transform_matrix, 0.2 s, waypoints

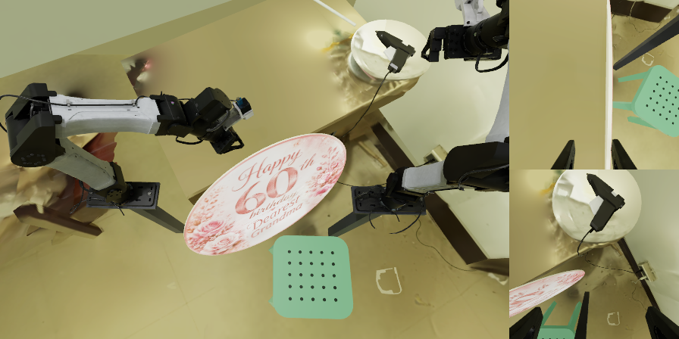R 275 -442 314, 48 0 -88, 3 -100 2, 95. L 141 53 102, 14 -54 -83, -83 -52 20, 34. Camera -224 -14 839, 35 2 -94, 2 -100 -1
right matrix: 0.877 0.026 0.480 0.275 0.031 -1.000 -0.002 -0.442 0.480 0.016 -0.877 0.314; gripper: 0.095
left matrix: 0.537 -0.832 0.139 0.141 -0.661 -0.517 -0.544 0.053 0.525 0.200 -0.827 0.102; gripper: 0.034

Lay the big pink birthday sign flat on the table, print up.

left matrix: 0.526 -0.840 0.130 0.135 -0.650 -0.496 -0.576 0.034 0.548 0.218 -0.807 0.091
